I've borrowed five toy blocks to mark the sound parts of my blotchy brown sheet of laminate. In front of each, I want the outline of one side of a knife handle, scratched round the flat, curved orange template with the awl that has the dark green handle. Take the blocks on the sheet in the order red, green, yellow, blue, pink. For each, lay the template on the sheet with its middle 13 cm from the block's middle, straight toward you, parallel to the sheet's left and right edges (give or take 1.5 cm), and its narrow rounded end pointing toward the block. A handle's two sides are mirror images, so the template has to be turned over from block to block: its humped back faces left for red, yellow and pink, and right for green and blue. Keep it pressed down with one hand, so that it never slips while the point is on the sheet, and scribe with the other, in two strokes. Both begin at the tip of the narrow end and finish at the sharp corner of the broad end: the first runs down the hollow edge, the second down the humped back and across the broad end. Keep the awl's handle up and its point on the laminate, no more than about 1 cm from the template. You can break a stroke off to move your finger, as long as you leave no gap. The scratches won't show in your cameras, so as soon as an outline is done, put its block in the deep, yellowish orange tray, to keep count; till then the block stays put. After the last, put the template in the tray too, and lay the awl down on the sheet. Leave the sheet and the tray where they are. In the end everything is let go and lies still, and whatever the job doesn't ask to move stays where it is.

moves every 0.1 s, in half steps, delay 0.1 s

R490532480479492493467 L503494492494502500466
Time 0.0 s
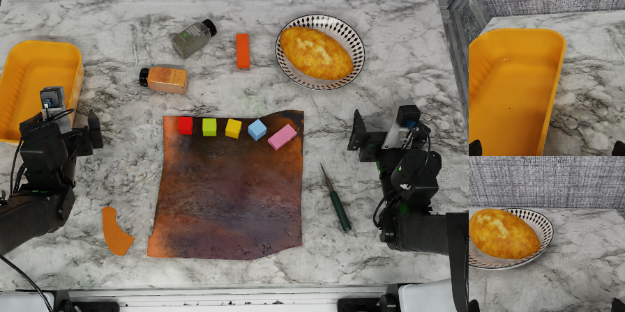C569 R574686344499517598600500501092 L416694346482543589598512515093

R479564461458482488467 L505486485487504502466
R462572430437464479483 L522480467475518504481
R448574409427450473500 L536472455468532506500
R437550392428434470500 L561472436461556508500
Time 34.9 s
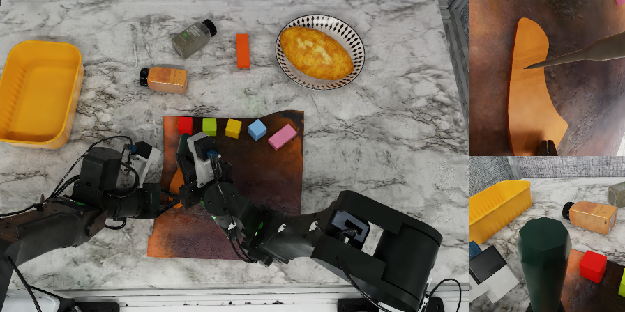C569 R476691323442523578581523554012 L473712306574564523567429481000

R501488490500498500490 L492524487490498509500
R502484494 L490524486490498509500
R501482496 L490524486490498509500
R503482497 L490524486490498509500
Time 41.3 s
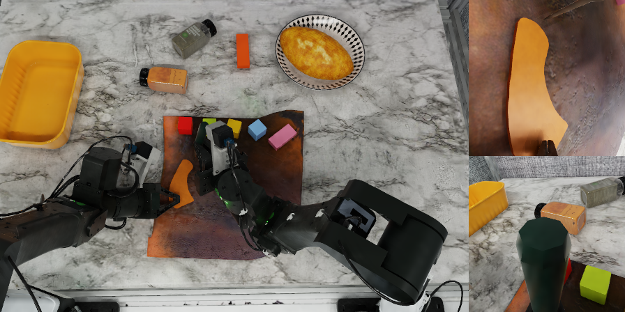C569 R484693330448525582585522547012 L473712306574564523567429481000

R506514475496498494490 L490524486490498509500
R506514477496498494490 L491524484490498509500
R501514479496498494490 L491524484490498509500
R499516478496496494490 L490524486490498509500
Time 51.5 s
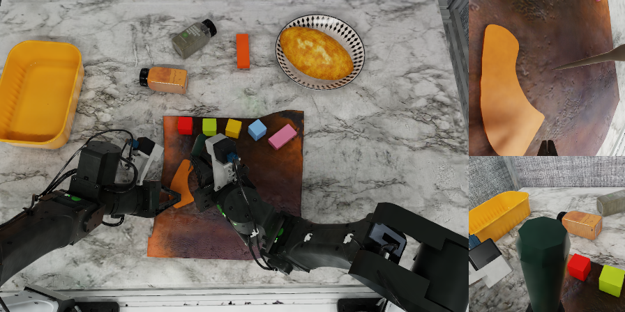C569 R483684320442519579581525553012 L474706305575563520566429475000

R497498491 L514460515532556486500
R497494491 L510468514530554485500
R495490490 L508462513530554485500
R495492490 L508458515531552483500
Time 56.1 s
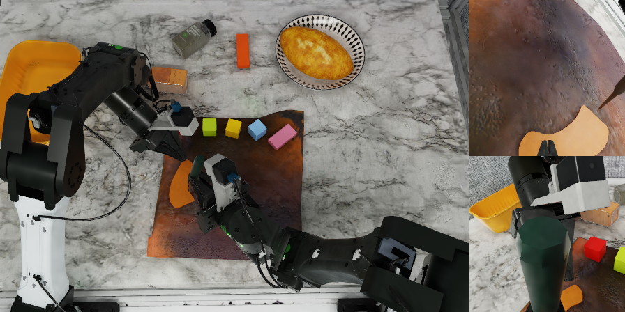C569 R481685312436521574577524560012 L476704324566558452462470412000

R451514547 L497556503504500501500
R454518544 L495540503503502503500
R463528536499504497490 L492534506506504506500
R471540530496504492490 L488534504508504509500
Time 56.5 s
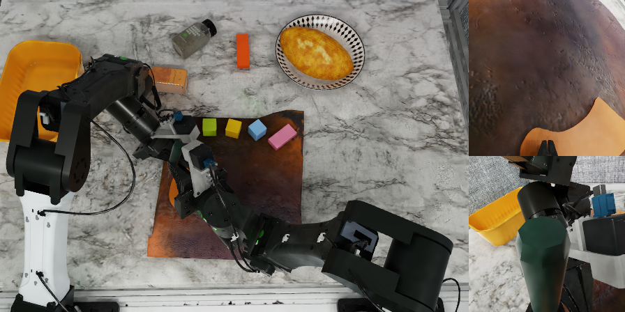C569 R472685318437518575577526559012 L475712323566557451462469413000

R492562512494502487490 L487532506508506509500
R508576496491500482490 L485534506508506509500
R512572489491500482490 L488532504508506509500
R513564487493500483490 L488532504506504508500
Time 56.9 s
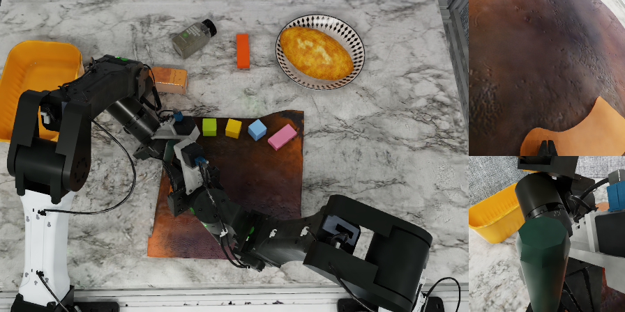C569 R470690319437521575578524558012 L475712323566557451462469413000

R511558493492500485490 L488532504506504508500
R511554493494500485490 L488532504506504508500
R509550492494500487490 L491532503506506508500
R508548490494500487490 L491530503506506508500
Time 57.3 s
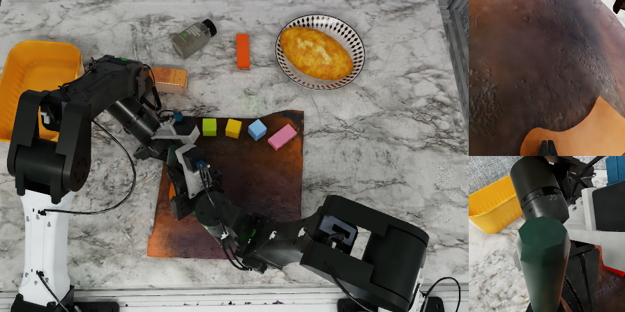C569 R471693318437524574578523558012 L475712323566557451462469413000

R501530479497496491490 L491530503506504508500
R497512472497494495490 L490528505506504506500
R497512465498492493490 L490528505506504506500
R499514464496492492490 L490528505506504506500
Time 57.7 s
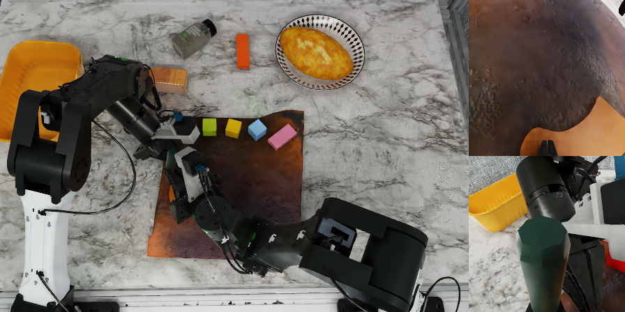C569 R470693316436523573577523560012 L475712323566557451462469413000

R501514465496492492490 L491528503506504506500
R503514467496494492490 L491528503506504506500
R506514470496494492490 L491528503506504506500
R508512471496494492490 L491528503506504506500
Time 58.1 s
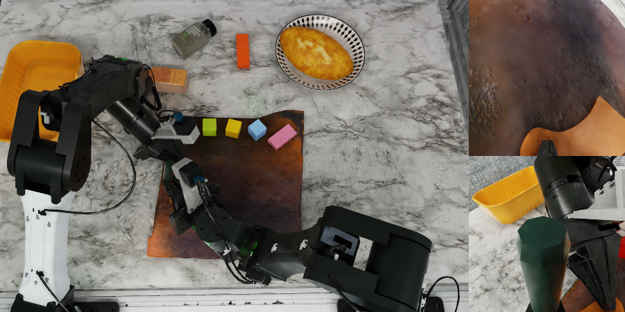C569 R469693310433524570574523563012 L475712323566557451462469413000

R513512473497494491490 L492528504506504506500
R515512473497496491490 L492528504506504506500
R519514475497496491490 L491528503506504506500
R522514478496496492490 L490528505506504506500
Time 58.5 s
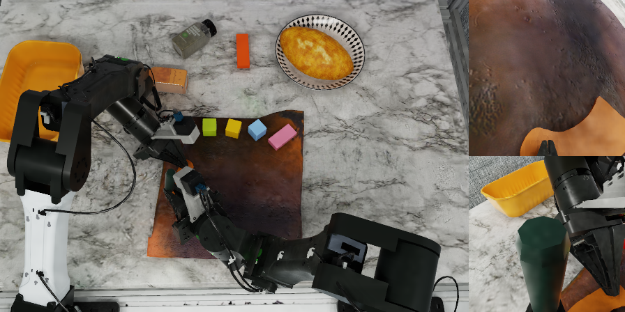C569 R470693306431525568573522565012 L475712323566557451462469413000

R525512483496498492490 L490528505506504506500
R523512487496498492490 L491528503506504506500
R526512498498502493490 L492528504506504506500
R528512510498504493490 L491528503506504506500
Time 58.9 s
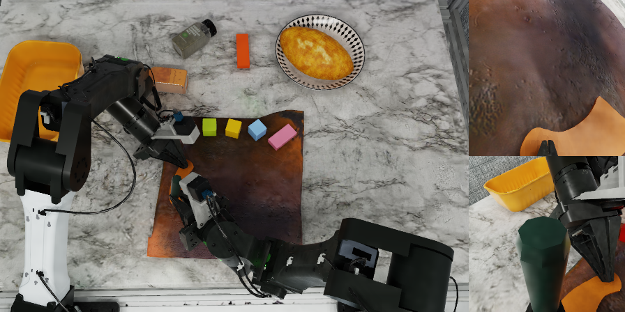C569 R473693303431526567572522566012 L475712323566557451462469413000

R529512514498506493490 L491528503506504506500
R529512514498506493490 L491528503506504506500
R533512515498508493490 L491528503506504506500
R536512518498508493490 L491528503506504506500
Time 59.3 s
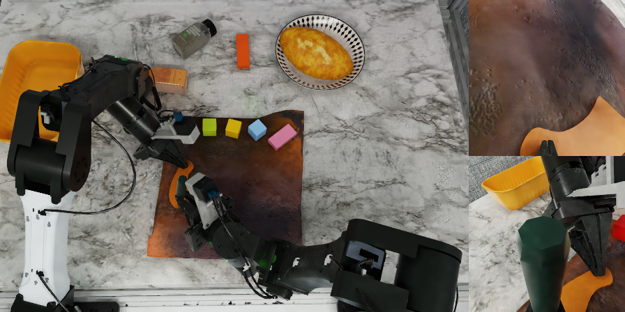C569 R476693303431527567573522565012 L475712323566557451462469413000

R540512520498510493490 L491528503506504506500
R541512522498510493490 L492528504506504506500
R539512522498510493490 L491528503506504506500
R539510522498510493490 L491528503506504506500
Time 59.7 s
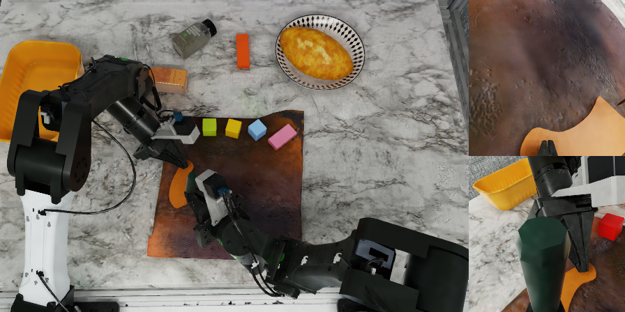C569 R481693305433527569575521563012 L475712323566557451462469413000

R533510520498508493490 L491528503506504506500
R532510519498508493490 L491528503506504506500
R516504520499508496490 L491528503506504506500
R505498523501506498490 L491528503506504506500
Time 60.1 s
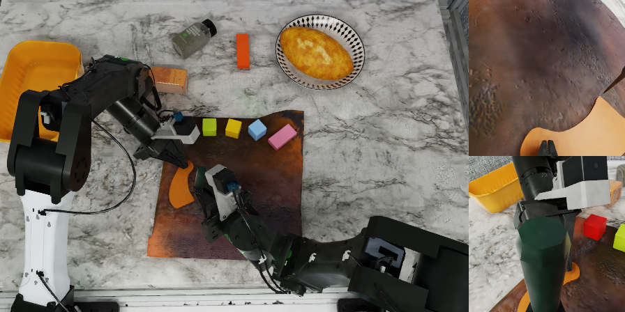C569 R485693308436528572577521561012 L475712323566557451462469413000

R499490521500506500490 L491528503506504506500
R499482521501506503490 L491528503506504506500
R506472513503504503490 L492528504506504506500
R516466508503504505490 L491528503506504506500
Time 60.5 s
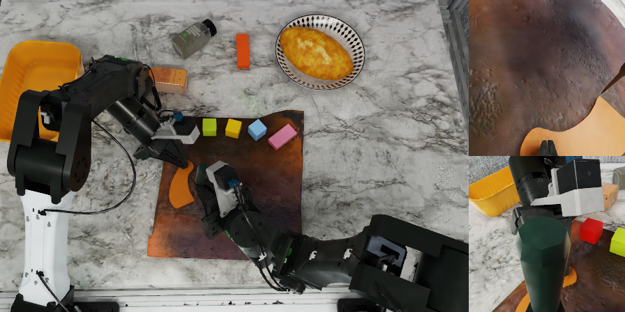C569 R485691309436526572577522560012 L475712323566557451462469413000

R515466499503502505490 L491528503506504506500
R511478491501500503490 L491528503506504506500
R509500492 L491528503506504506500
R509512499497502495490 L492528504506504506500
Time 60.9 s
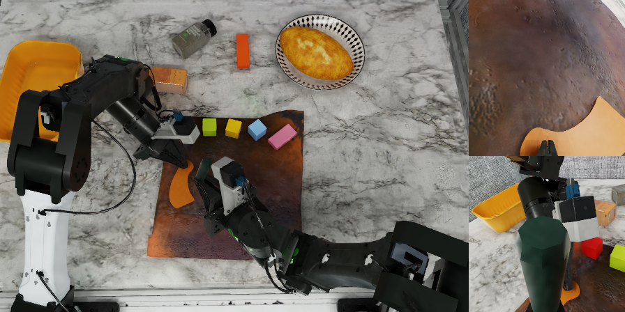C569 R485684309435520573576525560012 L475712323566557451462469413000

R506516500498502493490 L491528503506504506500
R506516500498502493490 L491528503506504506500
R506516500498502493490 L491528503506504506500
R506514500498502493490 L491528503506504506500
R506514502498502493490 L491528503506504506500
R506510502 L491528503506504506500
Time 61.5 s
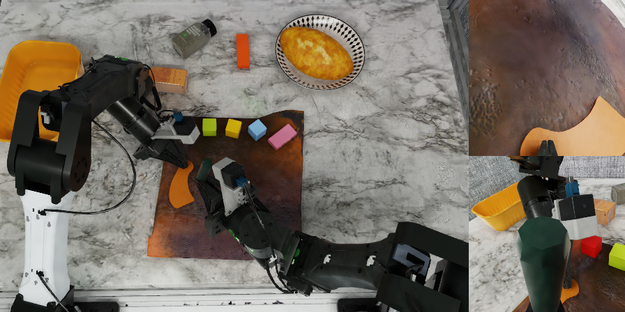C569 R486684308435521573576525560012 L475712323566557451462469413000

R504506501 L491528503506504506500
R504504501 L491528503506504506500
R501500503 L491528503506504506500
L491528503506504506500
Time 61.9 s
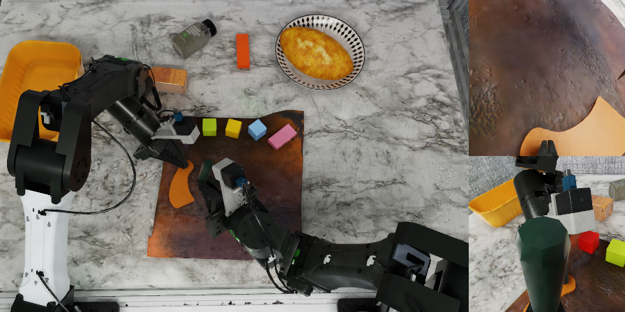C569 R486686308436523573577524560012 L475712323566557451462469413000

L492528504506504506500
L492528504506504506500
R515510494495498490490 L498504506506502502500
R527522488489496477490 L504478508505498497500
R558536479475494454490 L509454503500496494500
R578552474465492435490 L513432500497494491500
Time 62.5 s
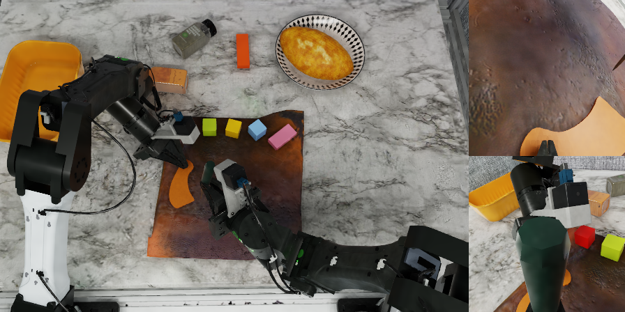C569 R489686307437528573578520559012 L475712323566557451462469413000

R604560465453492419490 L506410500494494494500
R619562460443492407490 L499390502492492497500
R616560455434490406490 L486394529506490515500
R615556454428492406490 L473404550519486532500
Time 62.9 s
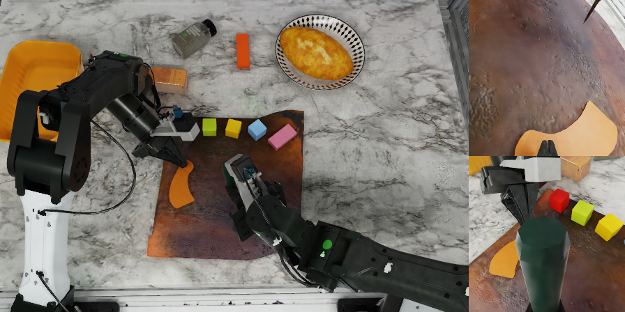C569 R502686306450557565581506558012 L475708323565556449463465414000

R606550453423492415490 L467424599540472551500
R598540453420494423490 L463442635556460565500
R594536453415496432490 L472452647568448563500
R589528454413498437490 L483454644571440558500
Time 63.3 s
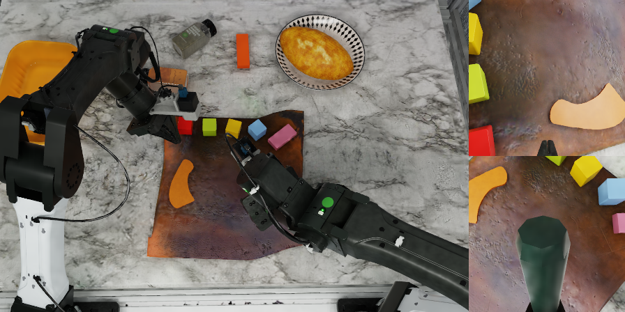C569 R513688305476587542581494559012 L471702336553578467479474406000

R584528458411502445490 L497464602560450541500
R578524461410504449490 L509474568545460528500
R567532476413508456490 L508476532527476513500
R559536488419510464490 L506470513518488504500
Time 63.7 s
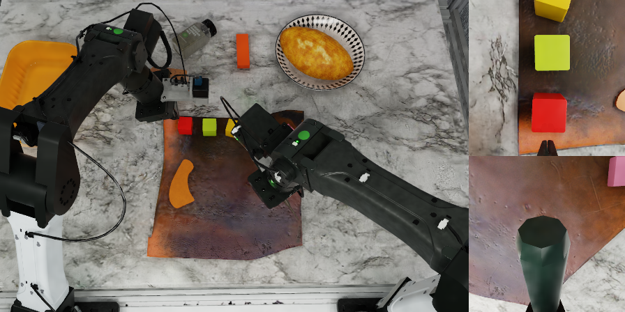C569 R522691307500600509582495558012 L471703347536593495501494400000

R541552503439512475490 L506456506514496496500
R527564513456512485490 L508448503513500494500
R516574501472508490490 L508444507513498492500
R509582492480506496490 L508444509513498492500
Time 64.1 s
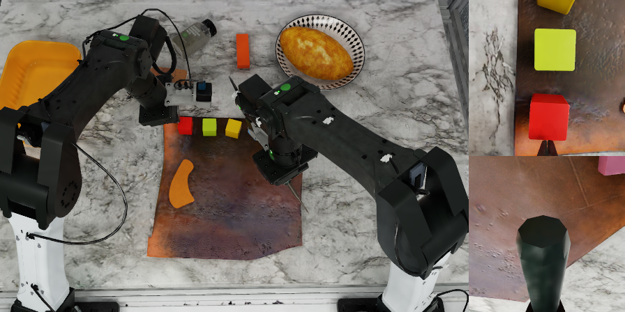C569 R527700313512598485585498553012 L470705346534594495503494400000

R508570482484504497490 L506446508513498492500
R513560473481504494490 L508448509513498494500
R516540472481504494490 L508448507513498492500
R516526470479504493490 L508448509513498492500
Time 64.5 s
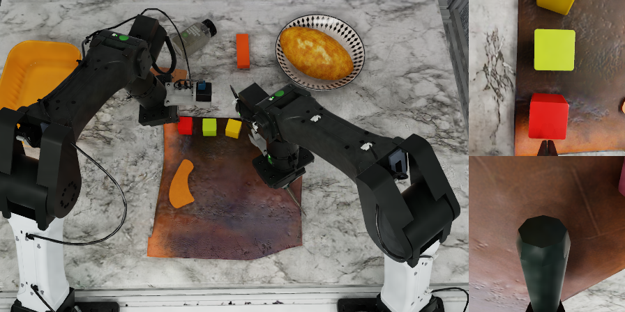C569 R528709313513598483585498552012 L470705346534594496503494400000

R517518468481504494490 L508452509511498493500
R516514470481504494490 L508464509508498494500
R516514470481504494490 L506484506
R516512472481504494490 L505494504
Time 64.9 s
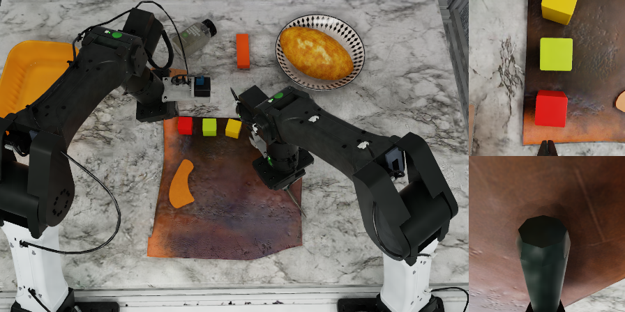C569 R528710313513598482585498552012 L471699347535594501503499400000

R514512471481504494490 L505496504
R514512471481504494490 L505496504
R515510473484502492490 L503496505
R511504479487502494490 L503498505
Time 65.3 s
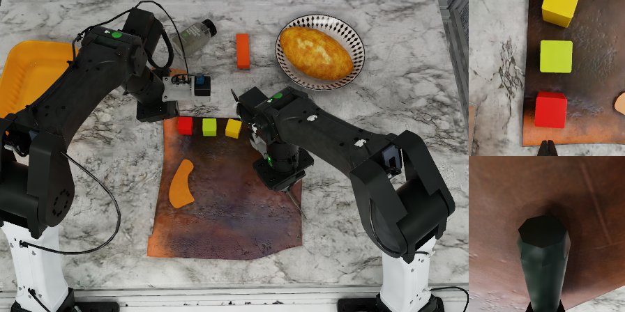C569 R528712312514597479586499551012 L471699347536593501504499400000

R509498486492502497490
R505498491
R503498497
hold
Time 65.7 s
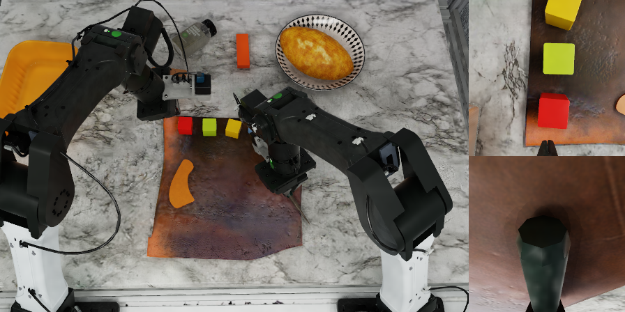C569 R530712310515595474586500551012 L471698347537593501504500400000

hold
hold
hold
R500500500500498500533 L500502500500502500540
R500500500500500500533 L499502502500502500540
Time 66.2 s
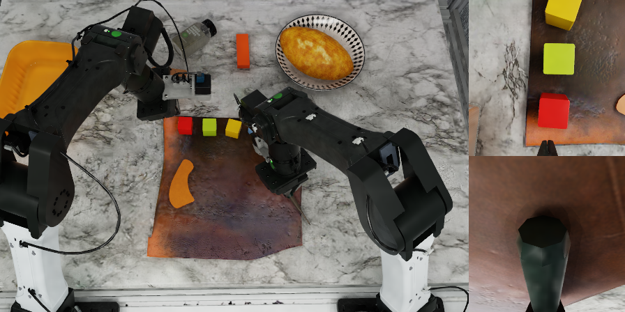C569 R530712310515595474586500551015 L471698348537593501504500400006

R501498498501500498524 L503506503503504499540
R503498497499500497500 L506512506504506499525
R501474498500500500500 L511528506505510497519
R497450501504498501500 L515544505505514497507
